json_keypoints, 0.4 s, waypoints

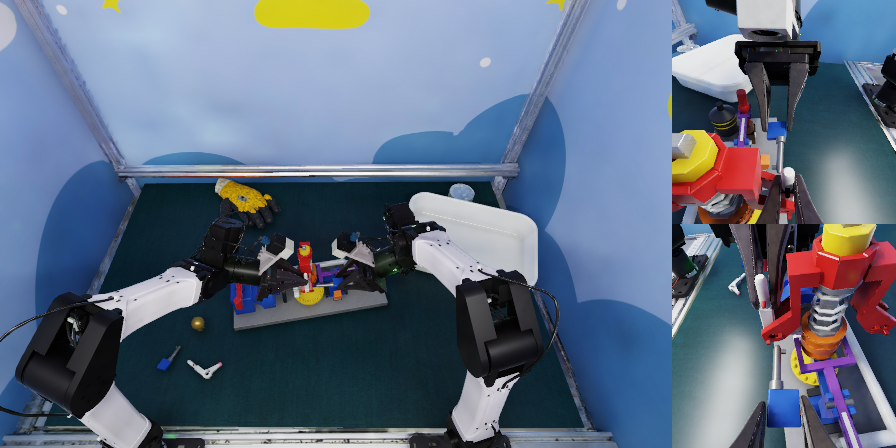R 324 -77 139, -7 83 -56, 99 1 -10, 23. L 310 13 167, 3 -94 -33, -100 -5 7, 10. Camera -125 -58 883, 64 -1 -77, -1 -100 0
{"right": {"points": [332.2, -176.1, 205.4, 302.7, -76.9, 141.0, 345.7, -76.3, 136.7]}, "left": {"points": [307.0, 126.7, 205.8, 295.0, 12.6, 167.7, 325.0, 14.1, 165.6]}}

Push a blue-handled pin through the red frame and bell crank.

{"right": {"points": [330.9, -172.1, 201.9, 310.3, -70.9, 140.0, 330.2, -70.3, 137.7]}, "left": {"points": [303.9, 124.8, 205.7, 295.6, 10.8, 167.1, 320.3, 12.3, 165.4]}}
